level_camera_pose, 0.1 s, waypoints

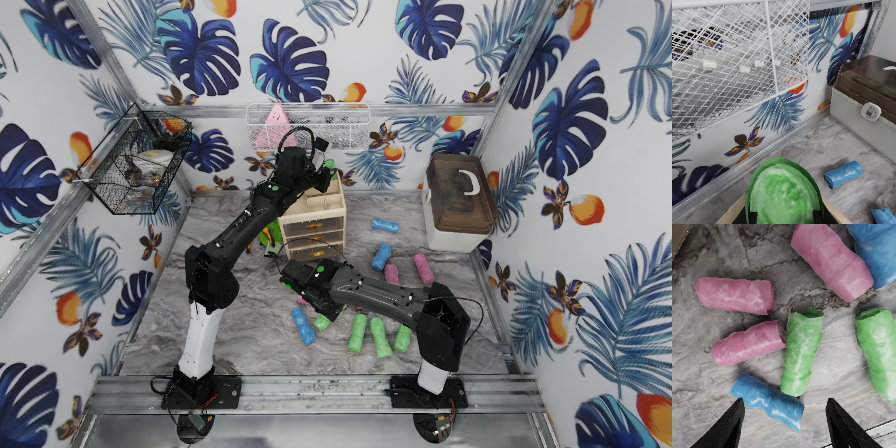R -32 767 324, 2 97 26, 80 14 -58, 61. L -19 578 680, 58 32 75, 79 1 -61, 25. Camera 886, 0 78 62, 100 0 0
R492692331502597526580514442061 L495644420558532575579501439025

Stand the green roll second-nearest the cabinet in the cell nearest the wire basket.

R491694328505598517577507437062 L495646420557532575579501439000
